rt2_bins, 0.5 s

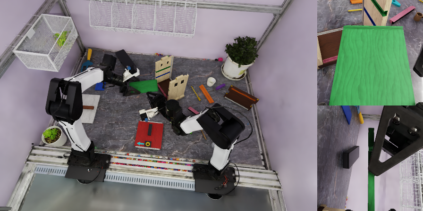R 320 46 142, 67 74 -12, 5 11 99, 31. L 376 117 142, 13 -84 -53, -98 -19 7, 78. Camera -160 -30 888, 50 3 -87, 10 -100 2

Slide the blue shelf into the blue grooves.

0 128 128 127 128 128 128 164 128 128 128 128 128 128 148
